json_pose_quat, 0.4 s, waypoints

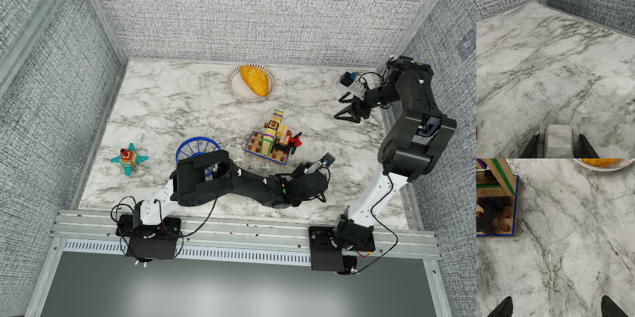R 395 -298 173, 22 62 -75, 94 -34 0, 70. L 213 -235 81, 72 -56 -41, -65 -75 -10, 31. Camera -173 11 865, 46 3 -89, 6 -100 0
{"right": {"position": [0.395, -0.298, 0.173], "rotation": [0.205, -0.765, -0.538, -0.288], "gripper": 0.070}, "left": {"position": [0.213, -0.235, 0.081], "rotation": [0.148, 0.776, -0.318, 0.525], "gripper": 0.031}}

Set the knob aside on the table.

{"left": {"position": [0.215, -0.247, 0.064], "rotation": [0.194, 0.763, -0.287, 0.545], "gripper": 0.000}}
